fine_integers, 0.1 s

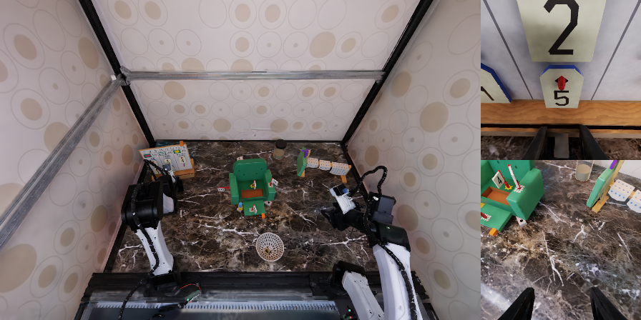R 222 -281 178, 66 34 -67, 47 -88 1, 55. L 460 392 34, 89 19 -42, 21 -98 0, 34. Camera -123 63 884, 64 -1 -77, -1 -100 1
22199,-28126,17757,-26305,-6562,-11750,5467,45985,39170,3352,-25437,-2669,-16207,3408

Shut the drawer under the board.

22203,-28120,17745,-26290,-6557,-11757,5504,46198,39257,1902,-25919,-2654,-15692,3370
